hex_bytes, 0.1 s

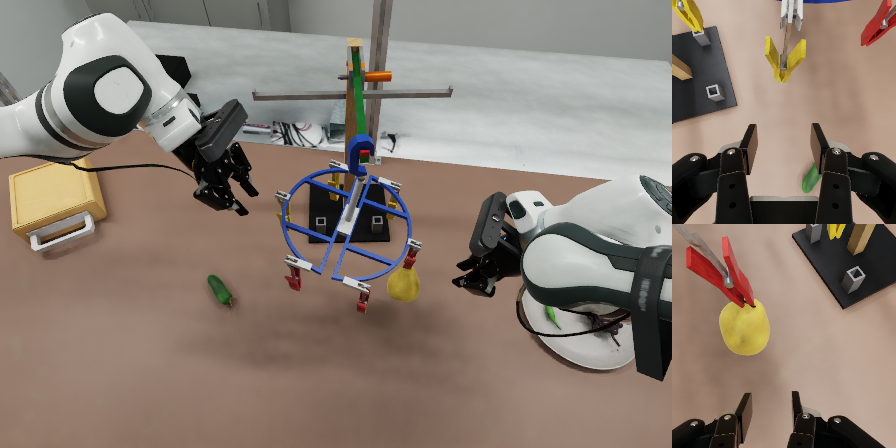R 248 654 331, -40 90 16, 43 3 90, 37. L -175 553 437, 46 87 -17, -26 -6 -96, 48. Camera 839, 0 82 57, 100 0 0

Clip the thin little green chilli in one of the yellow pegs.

76C86980B7AE7F08CA93C82D7FE822804800812728
